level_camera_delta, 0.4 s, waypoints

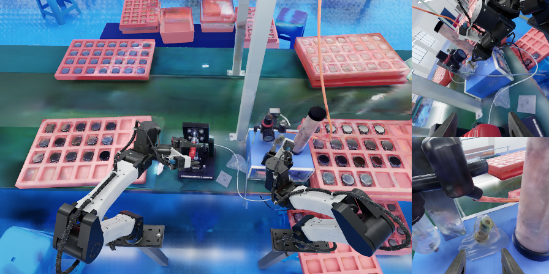R 290 819 502, 32 17 93, 93 14 -34, 38. L -34 729 421, 96 25 8, -12 70 -71, 55. Camera 978, 0 83 56, 100 0 0

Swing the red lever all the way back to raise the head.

R499499502501500500499 L499536512533501505497
